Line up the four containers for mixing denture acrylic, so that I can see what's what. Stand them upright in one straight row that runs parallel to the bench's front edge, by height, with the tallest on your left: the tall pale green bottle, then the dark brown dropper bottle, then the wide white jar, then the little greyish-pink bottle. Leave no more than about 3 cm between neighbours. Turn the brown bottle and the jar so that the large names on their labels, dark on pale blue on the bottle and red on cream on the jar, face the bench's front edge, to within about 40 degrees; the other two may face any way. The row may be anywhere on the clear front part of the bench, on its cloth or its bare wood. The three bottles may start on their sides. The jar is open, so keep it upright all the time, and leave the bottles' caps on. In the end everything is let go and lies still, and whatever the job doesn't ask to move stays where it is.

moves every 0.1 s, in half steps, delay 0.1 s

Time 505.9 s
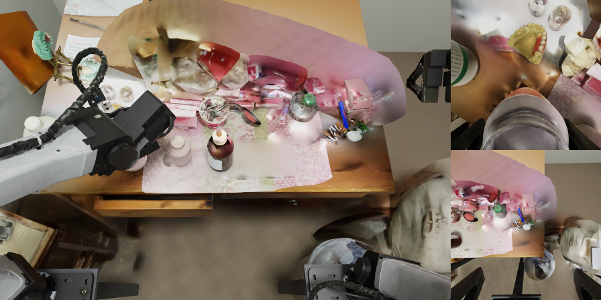C567 R583606318501588548600499499093 L450667319475586544587500549082

hold
L502500502500500500460
L500500500500498500460
L500500500500498500460
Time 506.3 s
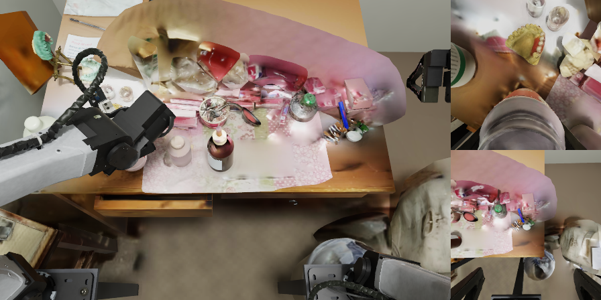C567 R583606318501588548600499499093 L451667320476586545587500548063

L500500500500498500460
L500498500500498500460
hold
hold
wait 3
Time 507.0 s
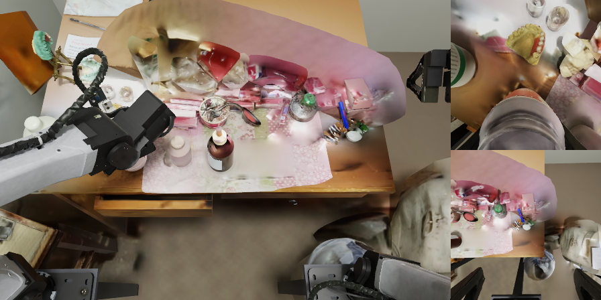C567 R583606318501588548600499499093 L451667320476586544587500549063

L499480504500504500490
L501462508500506500490
L504452515500520500490
L511446526504534499490
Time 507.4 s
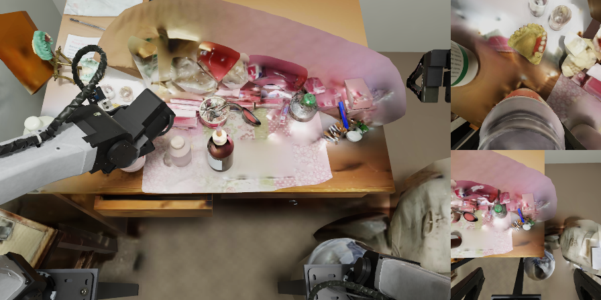C567 R583606318501588548600499499093 L450666320475587543588501548063

L515448524504548499490
L521446525506556497490
L527448526509560495490
L529452526511564493490
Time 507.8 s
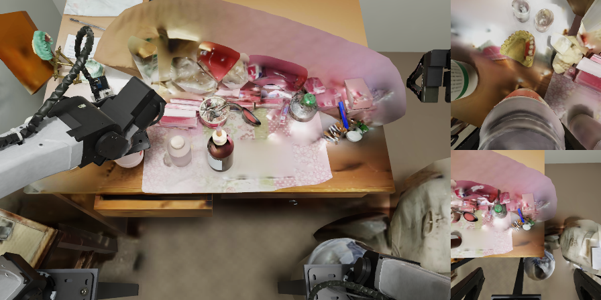C567 R583606318501588548600499499093 L451662322482588544595504531063

L529458522511564493490
L528462518511566493490
L530464516511566493490
L532464516511568493490
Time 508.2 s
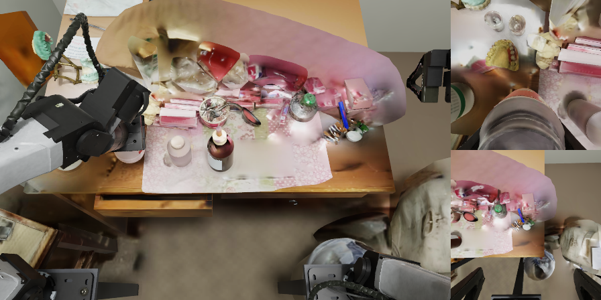C567 R583606318501588548600499499093 L452659323495589545600503504063

L532464516513568492490
L532464516513568490490
L532464514513568490490
L532464514515568490490
